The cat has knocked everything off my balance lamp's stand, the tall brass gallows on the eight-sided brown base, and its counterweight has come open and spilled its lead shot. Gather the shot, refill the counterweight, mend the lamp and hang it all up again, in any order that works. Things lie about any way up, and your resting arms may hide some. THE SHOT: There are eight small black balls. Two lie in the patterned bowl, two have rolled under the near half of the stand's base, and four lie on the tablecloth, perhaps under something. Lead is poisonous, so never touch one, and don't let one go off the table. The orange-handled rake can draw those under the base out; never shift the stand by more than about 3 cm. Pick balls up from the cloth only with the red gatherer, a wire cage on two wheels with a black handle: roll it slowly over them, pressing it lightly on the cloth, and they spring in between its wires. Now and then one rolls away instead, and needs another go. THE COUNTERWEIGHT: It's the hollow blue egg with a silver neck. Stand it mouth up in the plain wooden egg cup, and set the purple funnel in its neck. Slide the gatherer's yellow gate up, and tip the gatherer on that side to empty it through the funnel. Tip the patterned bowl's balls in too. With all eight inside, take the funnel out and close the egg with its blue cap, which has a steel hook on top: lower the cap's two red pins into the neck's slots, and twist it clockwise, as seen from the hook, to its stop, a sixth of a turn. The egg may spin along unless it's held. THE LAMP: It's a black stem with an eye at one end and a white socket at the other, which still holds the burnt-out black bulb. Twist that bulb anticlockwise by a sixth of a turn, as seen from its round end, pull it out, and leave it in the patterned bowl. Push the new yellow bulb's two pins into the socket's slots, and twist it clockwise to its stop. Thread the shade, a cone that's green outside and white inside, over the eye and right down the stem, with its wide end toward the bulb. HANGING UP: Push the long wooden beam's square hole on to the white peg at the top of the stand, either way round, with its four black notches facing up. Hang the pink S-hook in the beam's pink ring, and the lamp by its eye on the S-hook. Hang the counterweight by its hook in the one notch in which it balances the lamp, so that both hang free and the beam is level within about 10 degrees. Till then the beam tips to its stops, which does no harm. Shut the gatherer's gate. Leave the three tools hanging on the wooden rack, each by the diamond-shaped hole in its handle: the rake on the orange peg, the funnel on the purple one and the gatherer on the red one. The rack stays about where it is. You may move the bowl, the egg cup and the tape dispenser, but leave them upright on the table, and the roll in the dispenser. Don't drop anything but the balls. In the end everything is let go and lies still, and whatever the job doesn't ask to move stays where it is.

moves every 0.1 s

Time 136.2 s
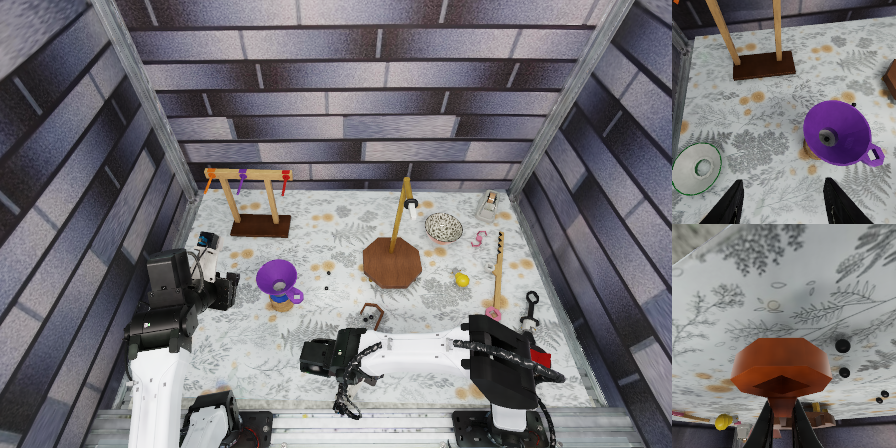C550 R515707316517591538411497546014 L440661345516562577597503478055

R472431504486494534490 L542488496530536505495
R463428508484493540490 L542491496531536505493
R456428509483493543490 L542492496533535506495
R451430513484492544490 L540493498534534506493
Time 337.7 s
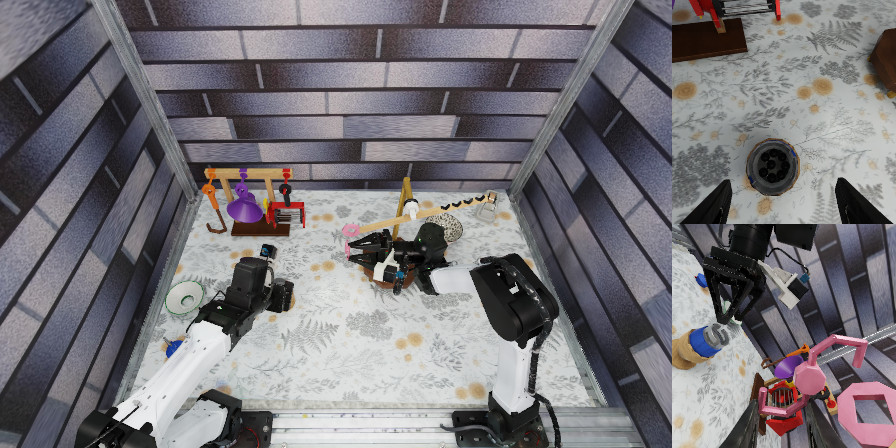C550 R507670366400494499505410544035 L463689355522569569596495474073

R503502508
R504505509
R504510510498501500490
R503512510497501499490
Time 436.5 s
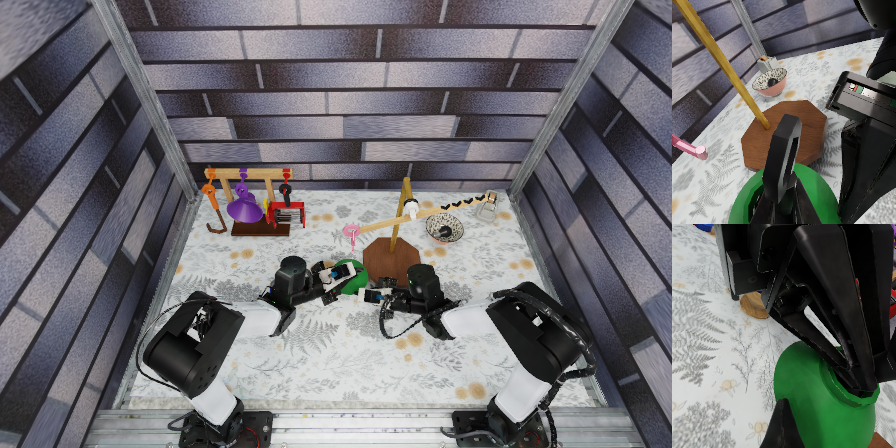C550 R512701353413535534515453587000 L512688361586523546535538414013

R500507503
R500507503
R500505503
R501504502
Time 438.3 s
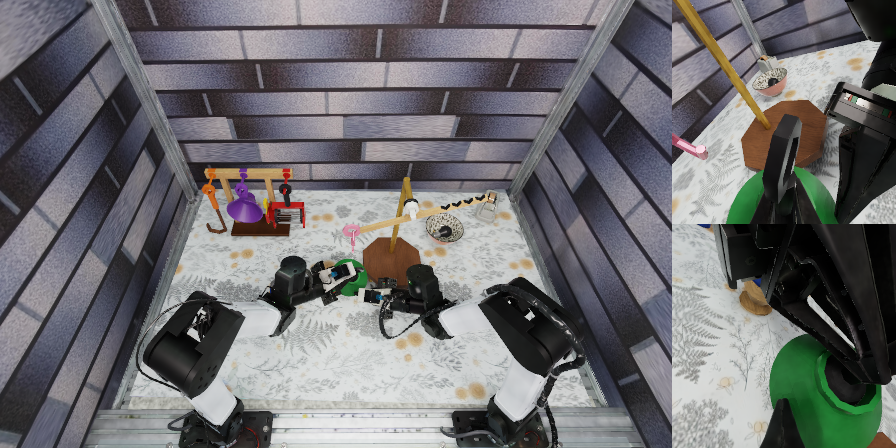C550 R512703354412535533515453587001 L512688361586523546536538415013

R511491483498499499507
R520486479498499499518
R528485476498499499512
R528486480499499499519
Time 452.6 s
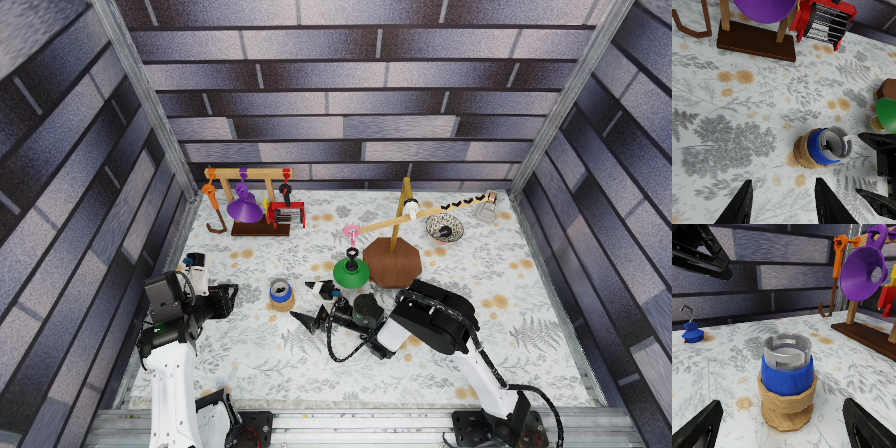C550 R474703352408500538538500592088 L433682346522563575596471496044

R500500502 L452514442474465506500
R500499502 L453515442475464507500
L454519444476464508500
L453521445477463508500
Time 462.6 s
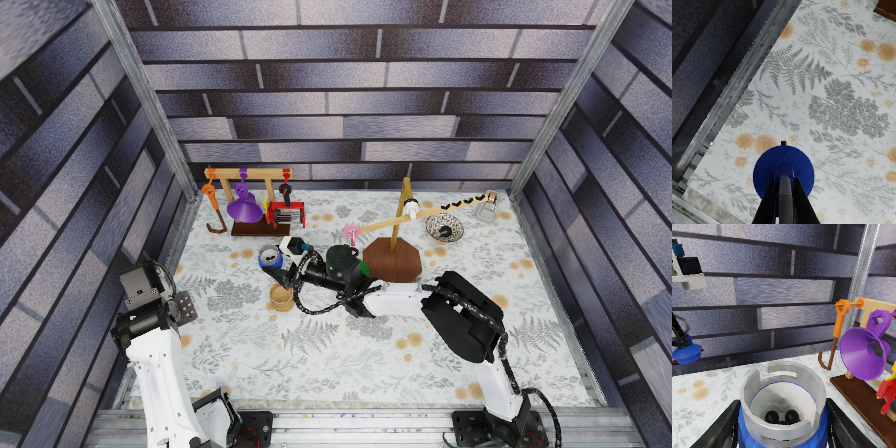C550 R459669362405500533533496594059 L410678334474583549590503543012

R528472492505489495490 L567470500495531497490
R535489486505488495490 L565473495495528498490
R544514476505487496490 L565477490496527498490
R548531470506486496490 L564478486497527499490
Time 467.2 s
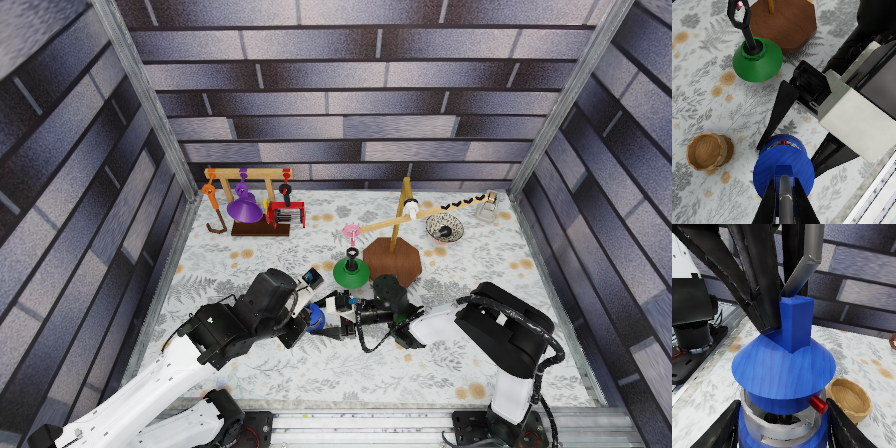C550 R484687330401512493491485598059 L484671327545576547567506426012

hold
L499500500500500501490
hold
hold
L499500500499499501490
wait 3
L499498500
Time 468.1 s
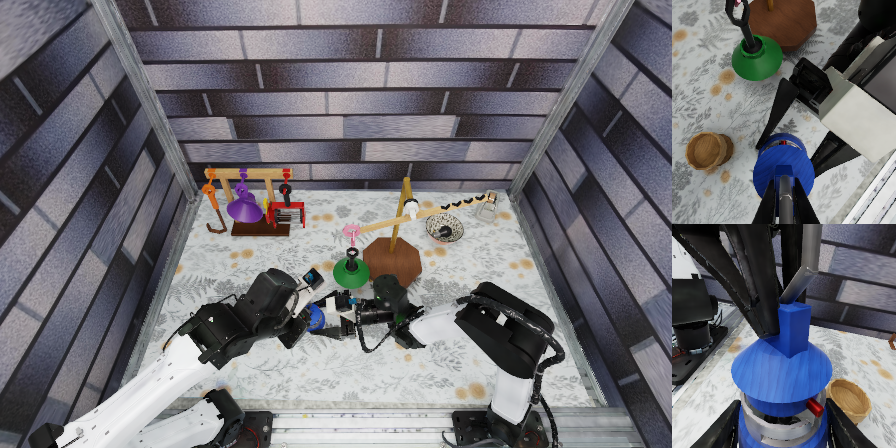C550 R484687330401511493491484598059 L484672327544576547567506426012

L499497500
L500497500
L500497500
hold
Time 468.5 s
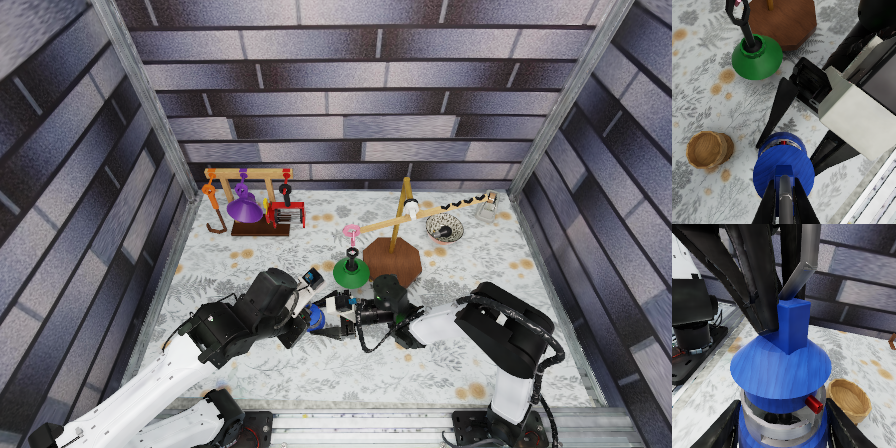C550 R484687330401511493491484598059 L484671327544577546567506426012

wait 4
L501504501
L501507503501499499490
L501507503
L501510503
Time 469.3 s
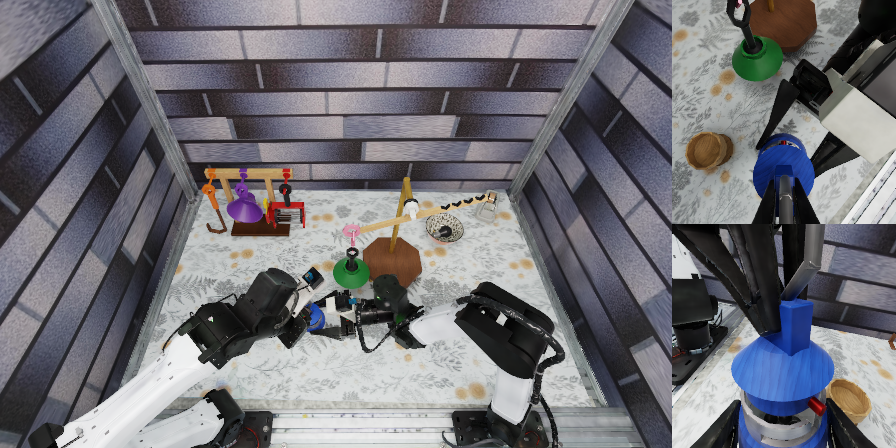C550 R484687330401511493491484598059 L484671327545576547567506426012

L501512502
L501513503
L501512503
L501512503
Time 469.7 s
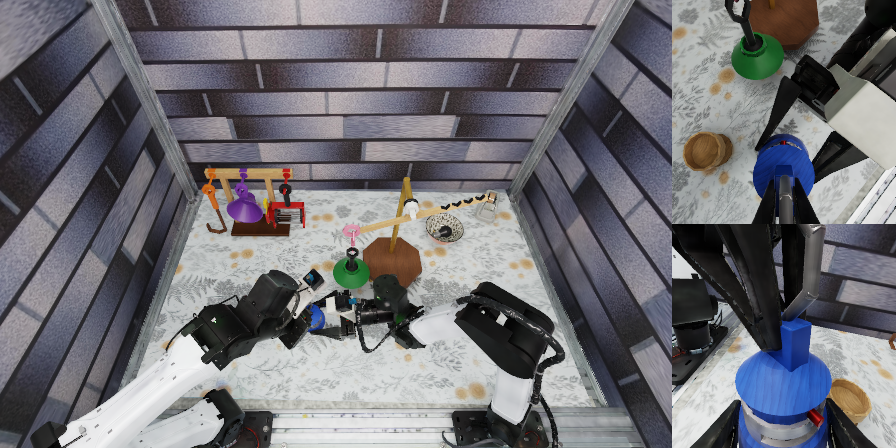C550 R484687330401511493491484598059 L484673328544576547568506427012

L501513502
L501511502
L500508501
L500506501
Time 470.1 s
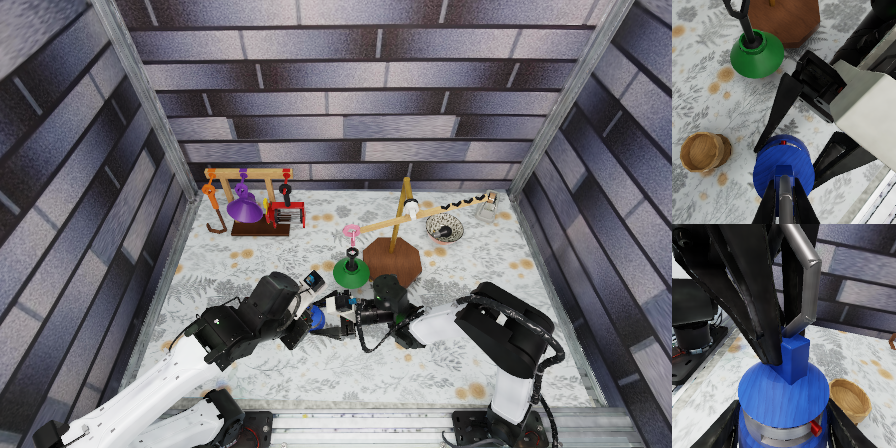C550 R484687330401511493491484598059 L484675328544576547568506427012

L500506501
L500506501
L500506501
L500505501
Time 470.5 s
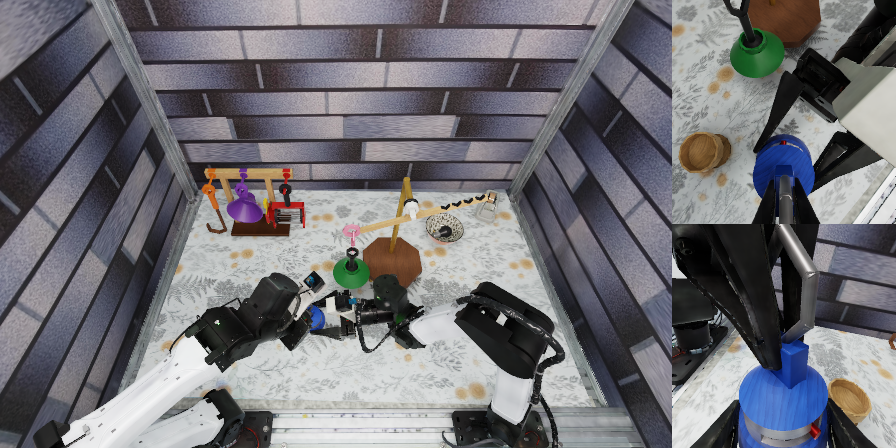C550 R484687330401511493491484598059 L484676328544576548568506427012

L500503501
L500503500
L500503500
L500502500
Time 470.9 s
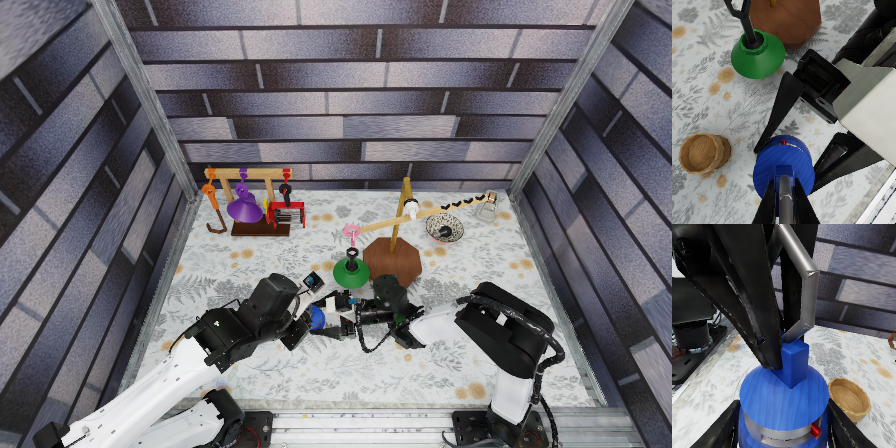C550 R484687330401512493492484598059 L484676328545575548568506427012

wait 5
L503500499500510502490
L505499497501520503490
L505498497502526504490
L505496495503529504490
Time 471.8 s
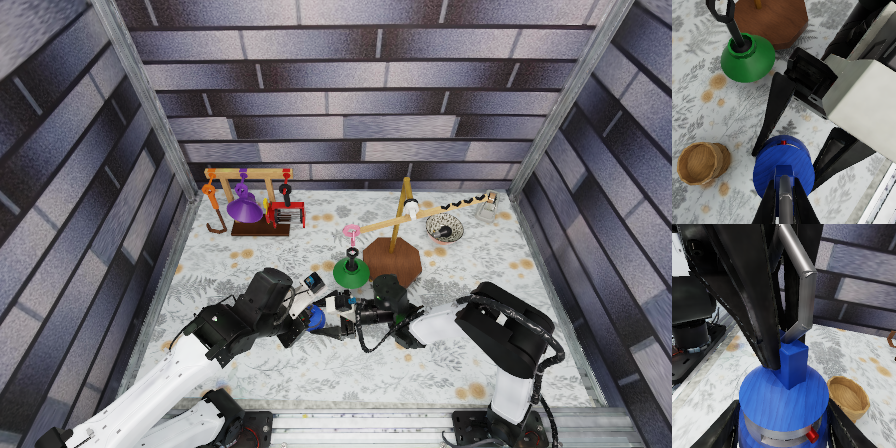C550 R484688330401512494492485599059 L484676329550576542558507419012

R500498498 L504495494504530505490
R499498497 L503496493504530505490
R499498496 L503496493504530505490
R499498497 L503496493504531505490
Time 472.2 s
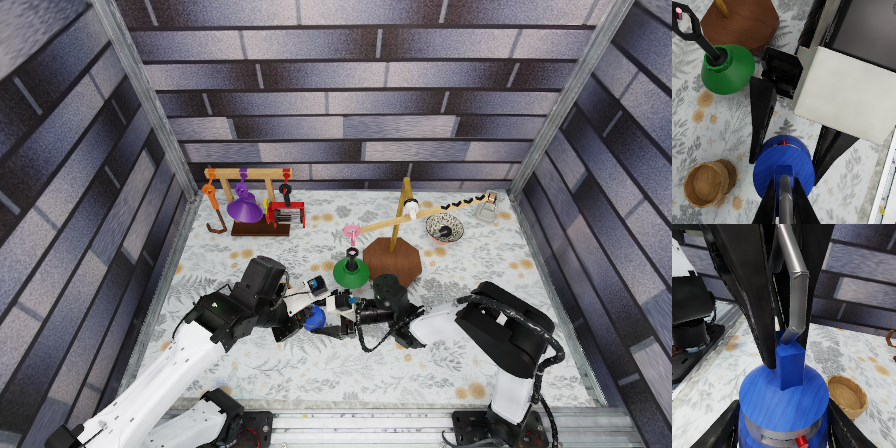C550 R484688331401512495493485599059 L485676329555577531536511408012

R499498497 L502496493504531504490
R499498497 L502496493504531504490
R499498497 L502497493504530504490
R499498497 L502498493504530505490
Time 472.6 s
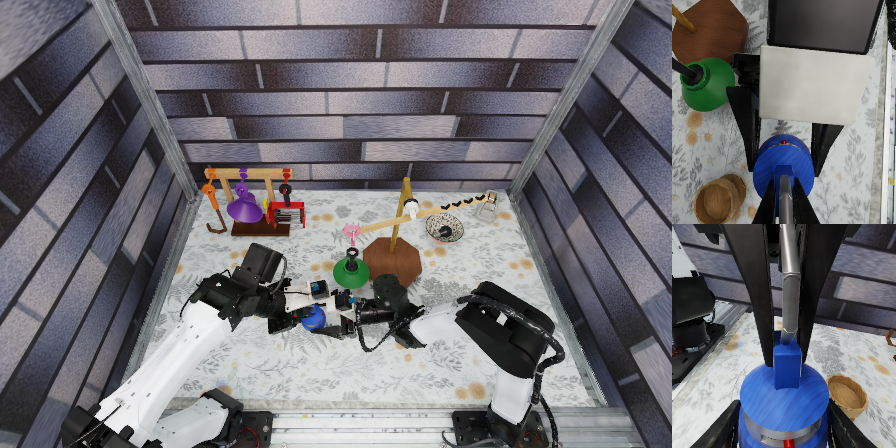C550 R484688331401512495493485599059 L485677329558579518512514402012

R499497497 L502499493504530505490
R499497497 L501499493503530505490
R499498497 L501499493503530504490
R499498497 L501499494503530504490
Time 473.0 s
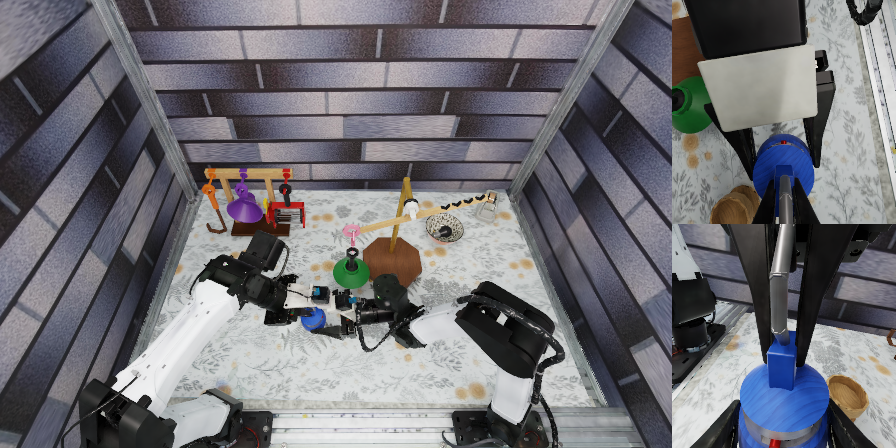C550 R484688331401512494492485599059 L485676329557582505486516402012

R499498498 L501499495503526503490
R499498498 L501499496503522502490
R499498498 L501499496502515501490
R499498498 L501499496502510500490
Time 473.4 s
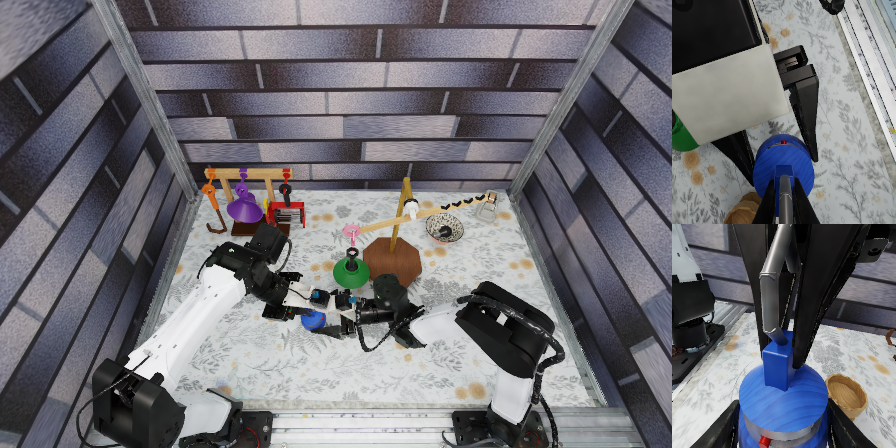C550 R484688331401512495493485599059 L485676329556583497471517406012

R499498497 L501499496502508500490
R499498497 L500499496502507501490
R500498497 L501499496502507501490
R500498497 L501499496502507501490
R500498497 L501499496502507501490
R500498497 L501499496502507501490
R500498497 L501499496502507500490
R500498497 L501499496502507500490
R500498497 L501499496502507500490
R500498498 L501499496502507500490
R500498498 L501499496502507500490
R500498498 L501499496502507500514
R500498498 L501499496502507501511
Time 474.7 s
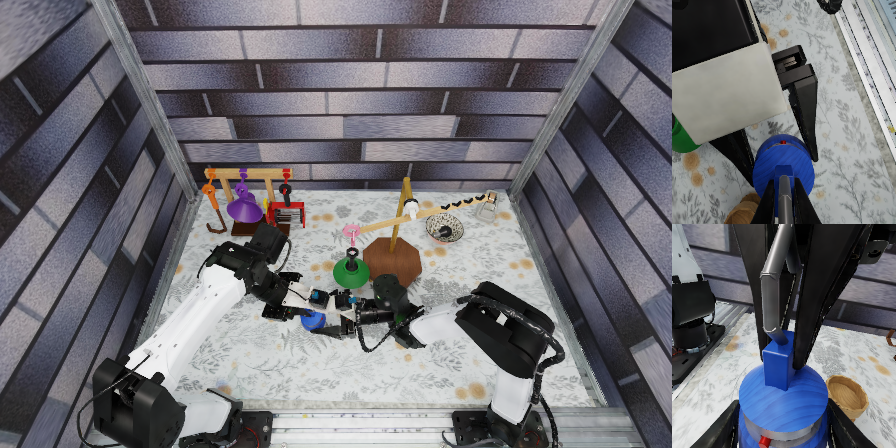C550 R484687330401512493491485598059 L485676329556583496469517406018

R500499498 L501499497502506501509
R500501504 L500500499502504501500
R500501507500504499490 L500500502502502501500
R500501507500504499490 L500500502
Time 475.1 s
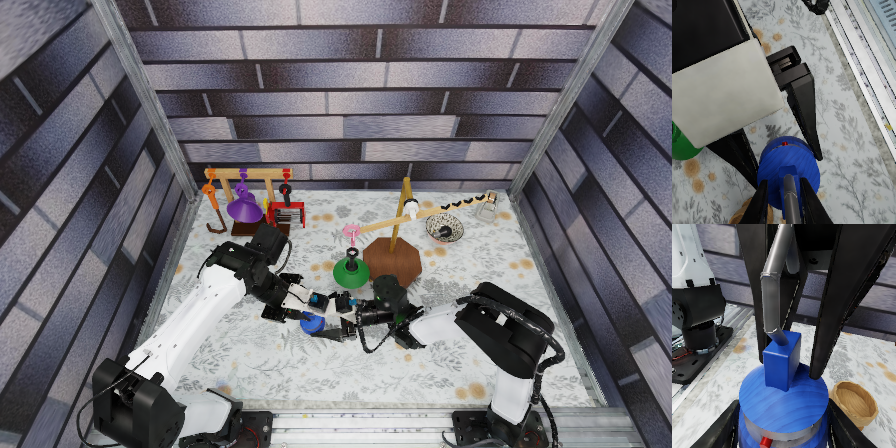C550 R484687328401511490489485598059 L485676328556582495466518408023

R500501507500504499490 L499500502
R500501507500504499490 L499500502
R500501507500504499490 L499500502
R500501507500504499490 L499500502
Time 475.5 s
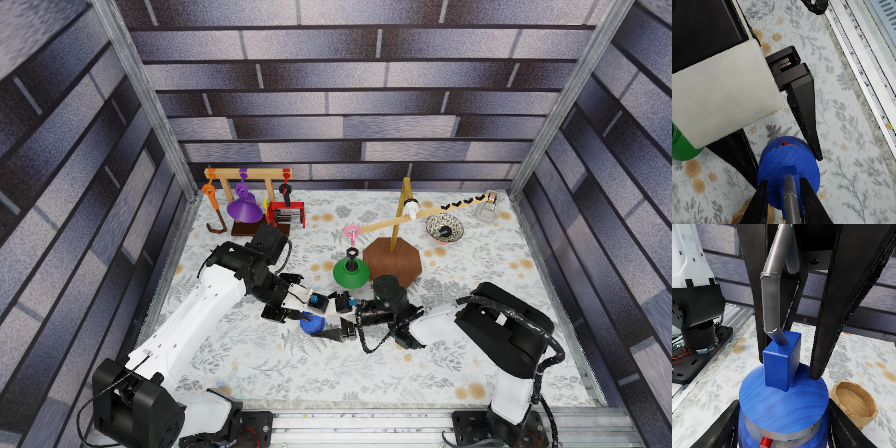C550 R484687328401511491489485598059 L485676328556582495465518408023

R500501506499504499490 L500500502
R501501506499503499490
R501501505
R501501503
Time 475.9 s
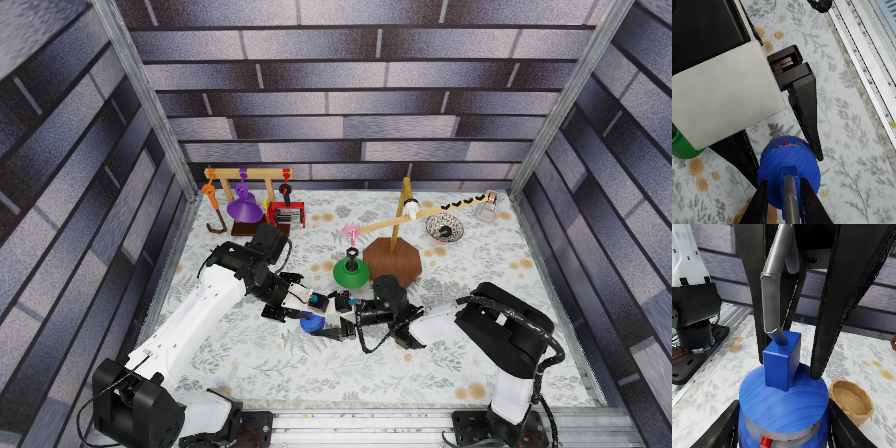C550 R484687329401511492491484598059 L485676328556583496465519408023

R501501503
R501500502
hold
hold
R514499506498506499490 L493489495496501501500
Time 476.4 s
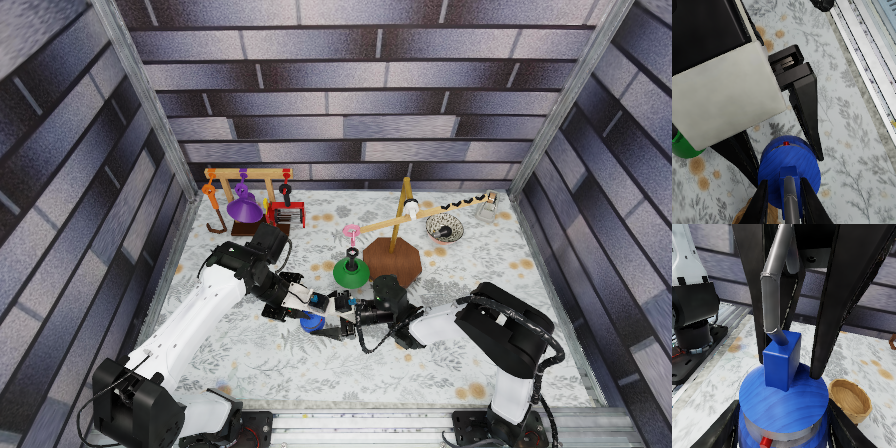C550 R484687330401511493492484598059 L485676329556583496465520408023

R526497510497512498490 L486478491495502501500
R548491516496519497490 L481462491495501501500
R563490521495523495490 L478452490496500500500
R573494529493526493490 L480453490496495499500
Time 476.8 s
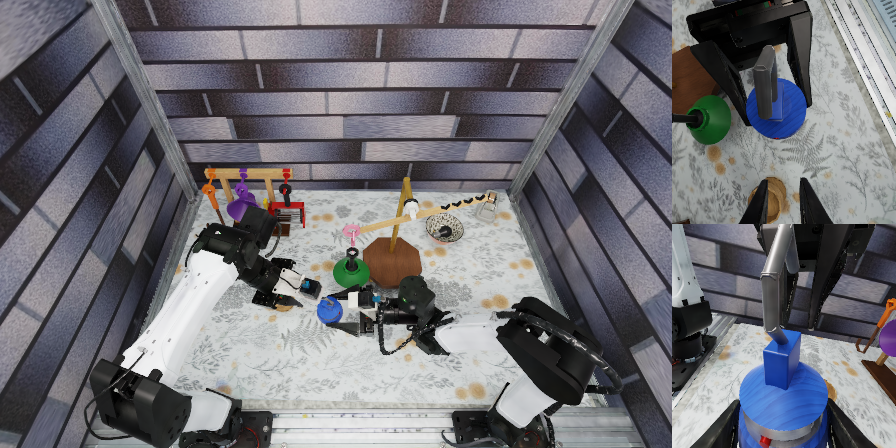C550 R497674331400505508507479598059 L481665332555583499465522409023

R574503532490528491490 L482460488495491498500
R574511529487527490490 L480474487492479496500
R574518527484527489490 L477480490491469495500
R575519524483527490490 L474484493492461494500
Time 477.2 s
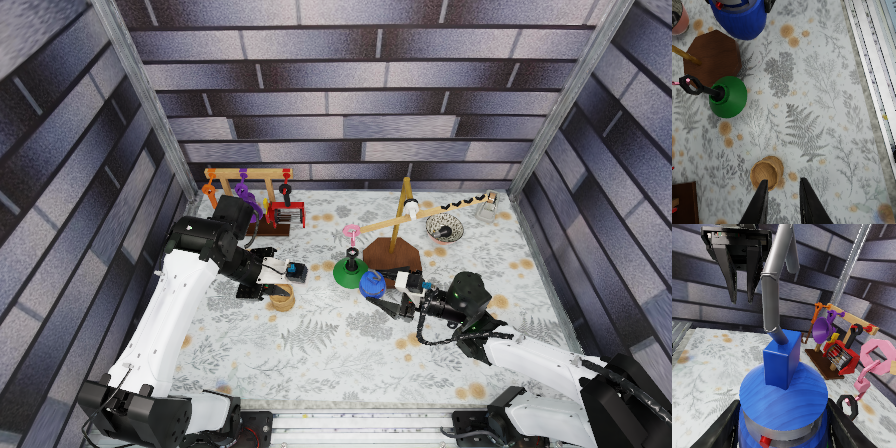C550 R521661339406501535533475591059 L474656333556582510485522404023

R575520521481528490490 L473489496492457494500
R575518518481529492490 L472496501492456494500
R575516517481531493490 L472500506493455494500
R577512519483534496490 L471504509494455493500
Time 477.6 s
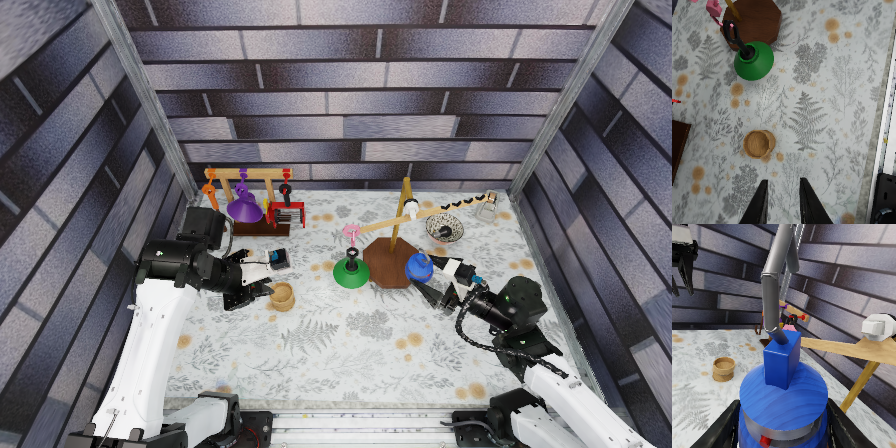C550 R545651343421499561559474576059 L465655334551581529527517405023

R578505522485538498490 L471505510496455493500
R572507531485538499490 L469507512497455493500
R566513539484536500490 L468508513498455493500
R550520544485529501490 L466509514498454492500
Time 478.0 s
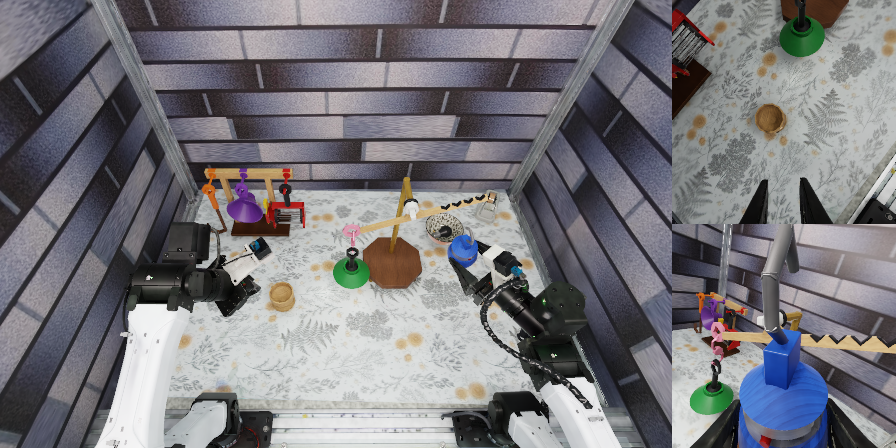C550 R565643349446497584582474551059 L455659337538581545564512424023

R538527547486523502490 L465510514499454492500
R524527541487515501490 L464510513499454492500
R517520535491510501490 L462511511500454493500
R513512523494507500490 L461509508500454493500
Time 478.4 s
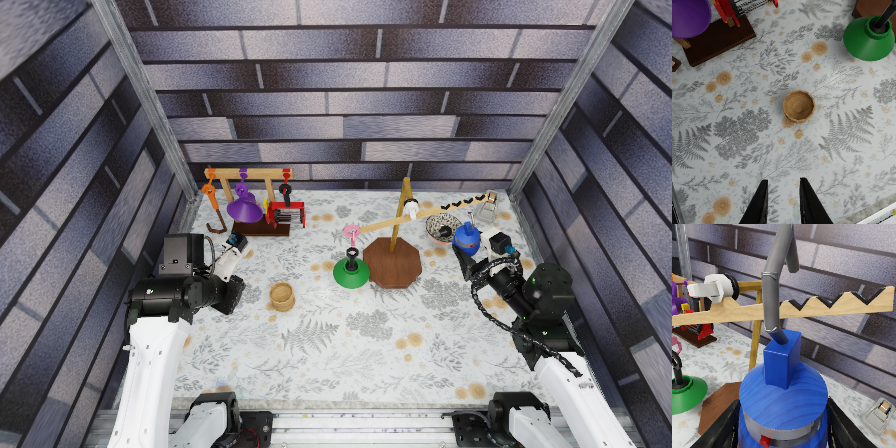C550 R570649359457505590588479543059 L445664340520581554590506458023

R511507515496506500490 L460508505500454494500
R511508510496505500490 L461504502500456494500
R510511510494505500490 L462502499501458495500
R510514509493505500490 L471501497501468496500
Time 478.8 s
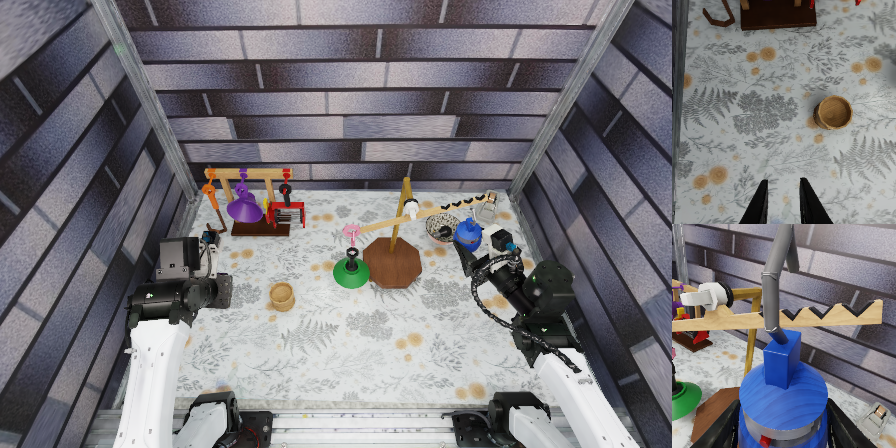C550 R571647360458503591588478542059 L435667341501582557600502496023

R509514509493505500490 L479501496501477497500
R508515508493504500490 L488499496501486498500
R506514505494503500490 L492499496502491498500
R503510502495501500490 L495499497502494499500
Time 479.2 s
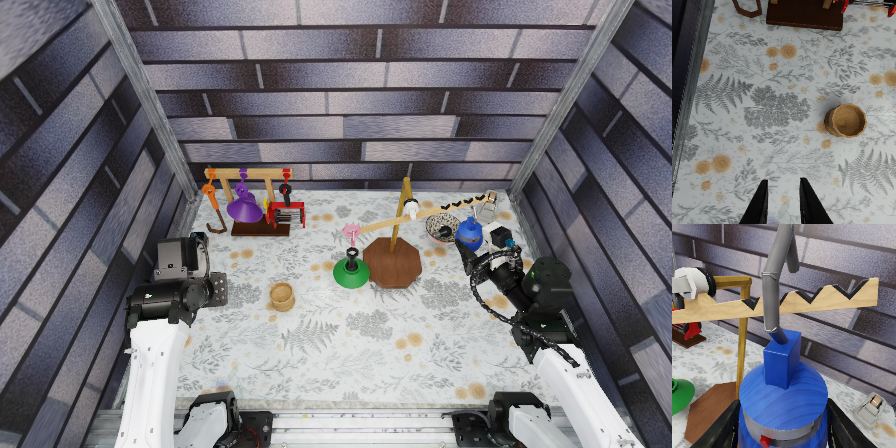C550 R573650363461507592590480540059 L431667341495583556600501508023

R501505500 L496499497502495499500
L498498497502496499500
L498498497502497499500
R498499500 L498498498
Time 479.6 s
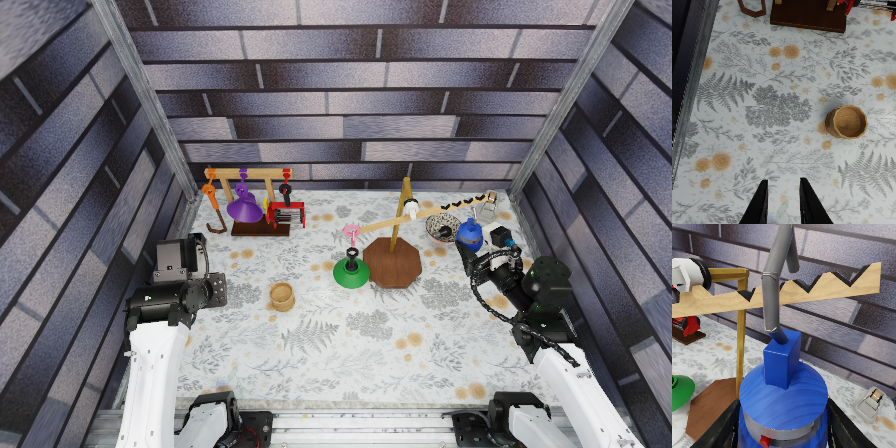C550 R574651363462509592590481539059 L431667341494582557599500511023

R498499500 L499499499
hold
hold
hold
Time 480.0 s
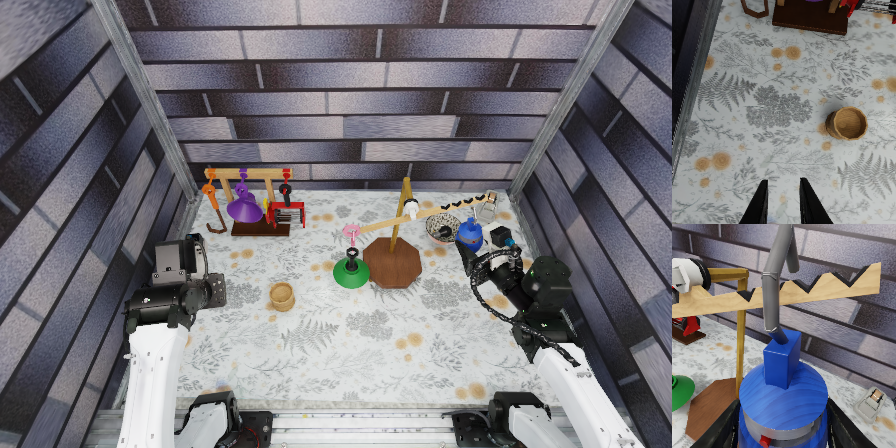C550 R574651363462509592590481539059 L430667340494582557599499512023

R499498502501500500490
R500498505
R500498507500501500490
R500497508
R500495506
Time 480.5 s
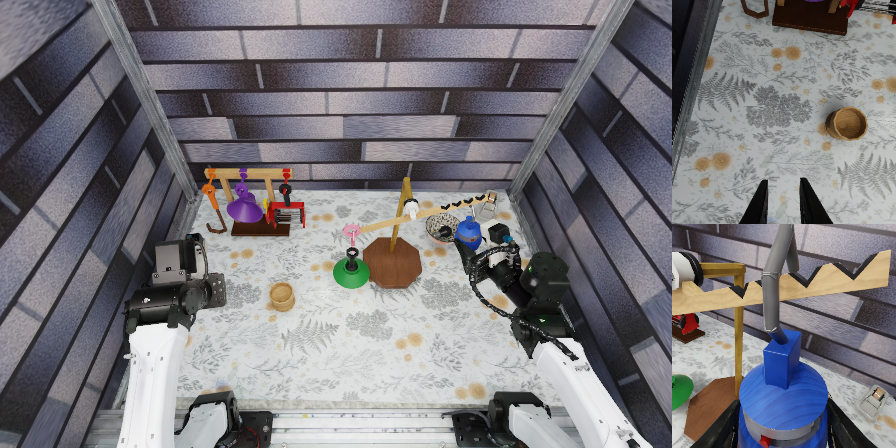C550 R574652365462511592590482540059 L430667340493582557599499512023

R500495505502502499490
R500495504
R501494504503502499490
R500495503
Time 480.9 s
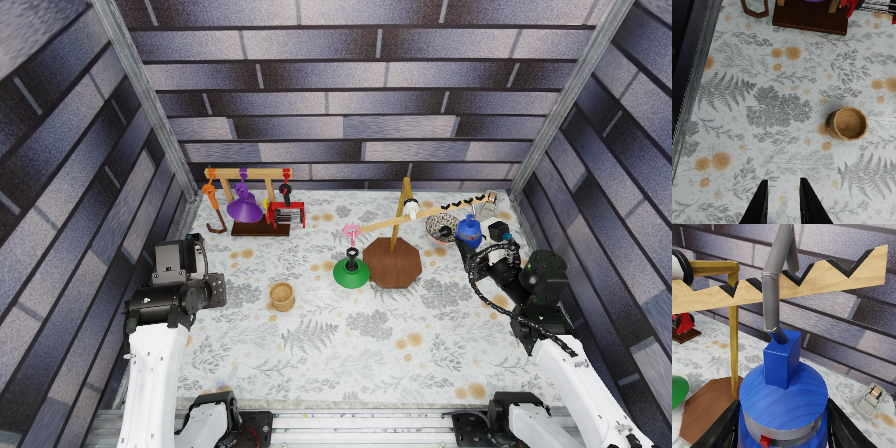C550 R574652366463512592591482538059 L430667340493582557599499512023

R499495502
R498494501
R498493501
R499494500
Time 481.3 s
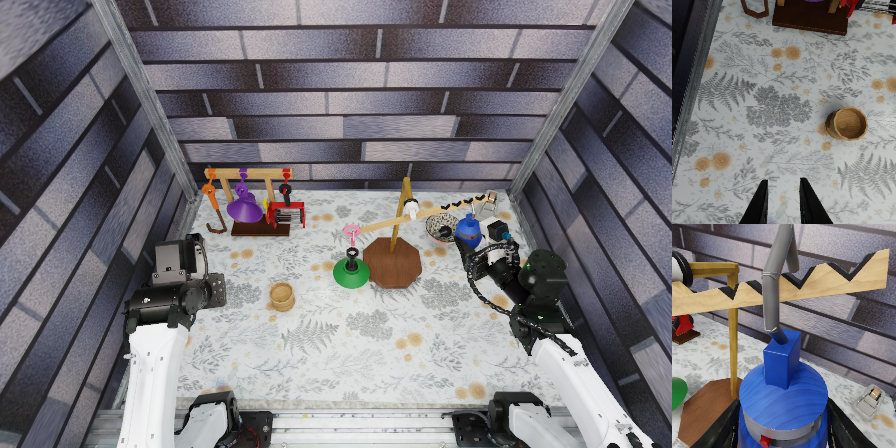C550 R574652366464511593591481538059 L430667340493582557599499512023

R500496500
R500498500
hold
hold
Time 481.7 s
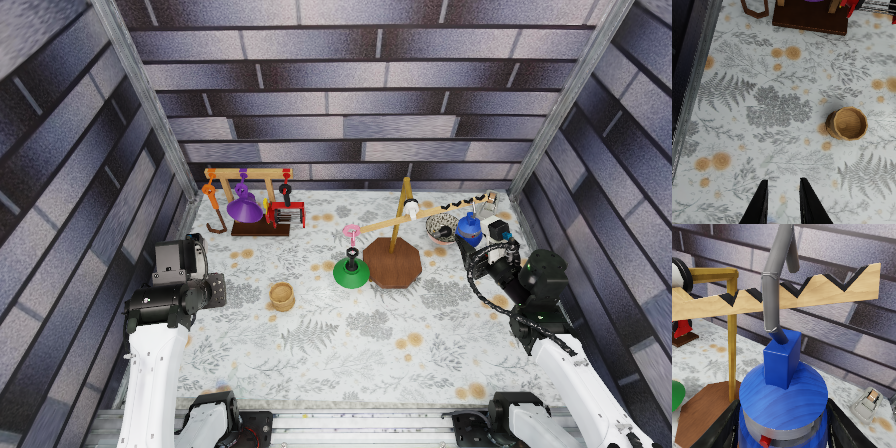C550 R574651366464510593591480537059 L430667340493582557599499512023

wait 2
R499501496
R499502492499501500490
R499502492
R499503491
R499507493497501500490
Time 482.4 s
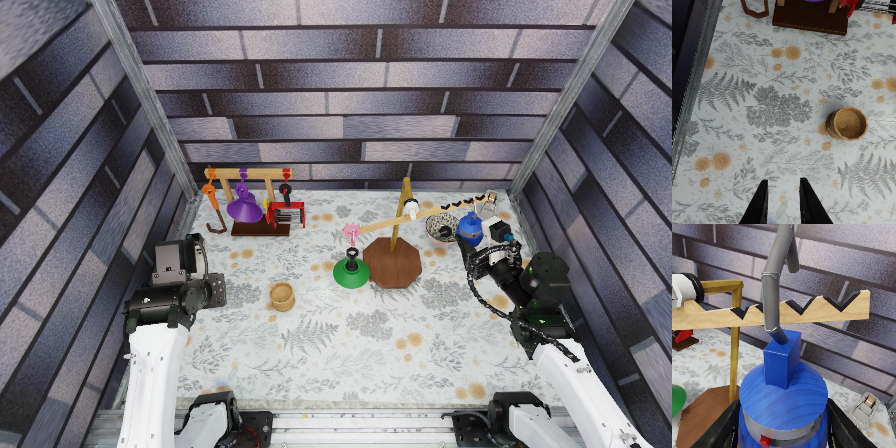C550 R573648364464507593591479536059 L430667340493582557599499512023

R500511498496501500490
R501512502495500500490
R502512504495500500490
R501511505496500500490
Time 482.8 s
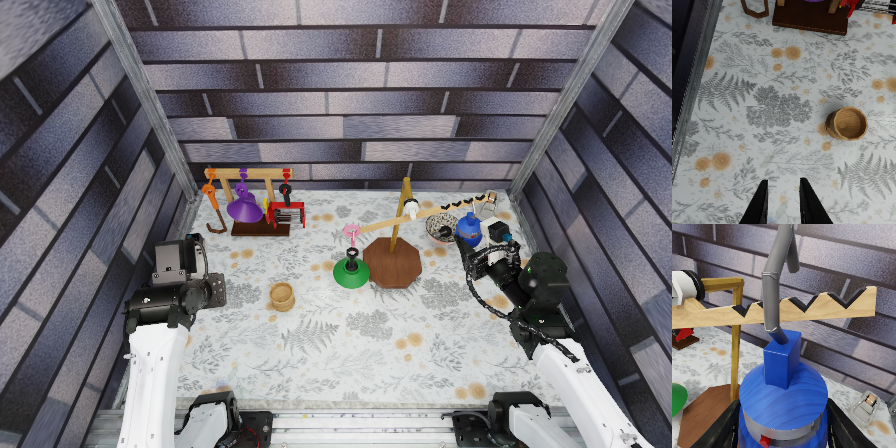C550 R573649365464508593591479537059 L430667340493582557599499512023

R500508504497500500490
R500505503
R501504502
R502503502
